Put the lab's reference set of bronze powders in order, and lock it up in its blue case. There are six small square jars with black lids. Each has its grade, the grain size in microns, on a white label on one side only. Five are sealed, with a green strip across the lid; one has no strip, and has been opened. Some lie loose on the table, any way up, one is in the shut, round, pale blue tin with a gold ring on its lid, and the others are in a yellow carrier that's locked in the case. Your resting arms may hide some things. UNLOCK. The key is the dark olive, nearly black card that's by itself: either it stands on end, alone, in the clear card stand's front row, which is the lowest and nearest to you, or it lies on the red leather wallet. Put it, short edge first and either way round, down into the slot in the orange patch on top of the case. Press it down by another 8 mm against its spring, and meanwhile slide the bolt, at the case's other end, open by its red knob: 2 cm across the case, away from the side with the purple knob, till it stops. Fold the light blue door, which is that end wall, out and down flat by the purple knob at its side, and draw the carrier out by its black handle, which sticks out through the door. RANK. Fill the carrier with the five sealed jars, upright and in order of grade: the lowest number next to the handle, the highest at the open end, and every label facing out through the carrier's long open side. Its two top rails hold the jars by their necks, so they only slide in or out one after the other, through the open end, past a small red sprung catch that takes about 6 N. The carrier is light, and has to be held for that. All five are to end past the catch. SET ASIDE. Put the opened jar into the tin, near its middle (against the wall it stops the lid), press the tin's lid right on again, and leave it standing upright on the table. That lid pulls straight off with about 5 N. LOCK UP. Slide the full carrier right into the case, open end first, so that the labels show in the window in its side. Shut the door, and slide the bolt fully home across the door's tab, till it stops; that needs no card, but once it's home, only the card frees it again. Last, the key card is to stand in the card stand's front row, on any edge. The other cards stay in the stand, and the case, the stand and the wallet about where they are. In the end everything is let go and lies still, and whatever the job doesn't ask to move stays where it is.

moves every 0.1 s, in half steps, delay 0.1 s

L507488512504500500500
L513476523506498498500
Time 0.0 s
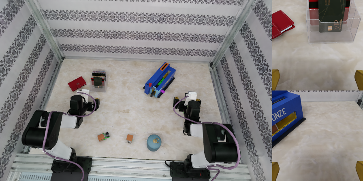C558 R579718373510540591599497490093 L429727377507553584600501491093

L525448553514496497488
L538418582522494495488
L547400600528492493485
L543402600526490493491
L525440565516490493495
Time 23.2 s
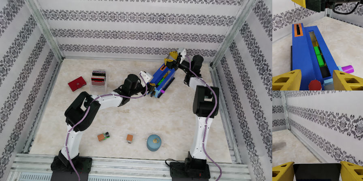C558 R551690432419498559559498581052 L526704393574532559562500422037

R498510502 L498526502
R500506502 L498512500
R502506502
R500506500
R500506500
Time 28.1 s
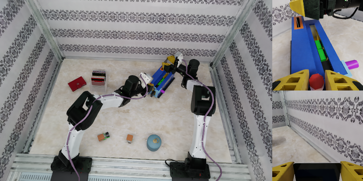C558 R549700433420501560560502580053 L526708393573534559563500422017

R504412496508500500500
R502412494510498499500
R500412494510498499500
R502412494510498499500
R502412494512498499500
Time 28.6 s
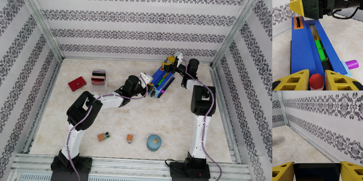C558 R549701434421502561561504579053 L526708393573534559563500422017

R500414494514496499500
R498416494516496499500
R498426494516496499500
R498466494508496500500
R500512498
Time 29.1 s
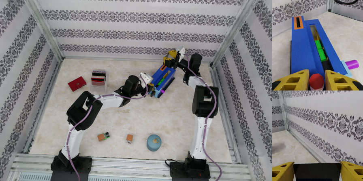C558 R549686433420499561561499580053 L526708393573534559563500422017

R500538502494500500500
R502538502494500500500
R502538504494502500500
R502538504494502500500
R502538504494502500500
R502534502494502500500
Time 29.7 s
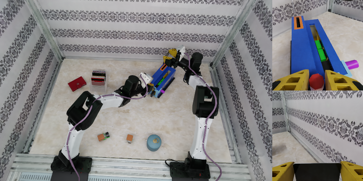C558 R549686433420498560560498580053 L526708393573534559563500422017

R502524502
R502510502
hold
R502496500
R500496500
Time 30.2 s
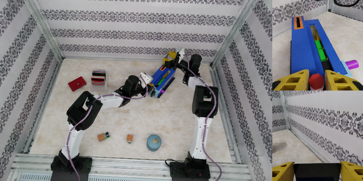C558 R549690433420500560560501580053 L526708393573534559563500422017

hold
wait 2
R500504500
R500510498
R500512498
R500516498
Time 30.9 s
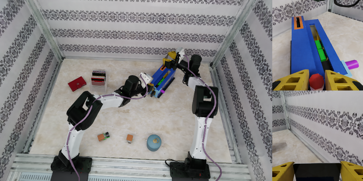C558 R549690433420500560560500580053 L526708393573534559563500422017

R500518498
R500520498
R500516500
R500510500
R502506502
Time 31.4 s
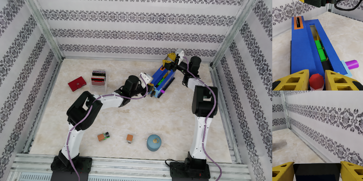C558 R549693432420500560560500580053 L526708393573534559563500422017

R502504502
R500504502
R500504500
hold
hold
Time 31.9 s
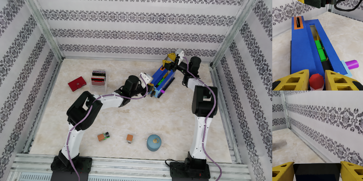C558 R549693432420500560560500580053 L526708393573534559563500422017

hold
R502508502
R500514502
R502516502
R502516500
R502514500
R502514500
R500514500
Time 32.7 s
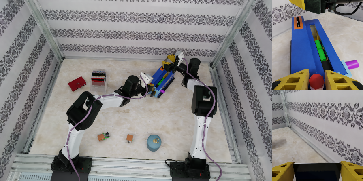C558 R549696432420500560560501580053 L526708393573534559563500422017

R500516500
R500518500
R500522500
R500520500
R498518500
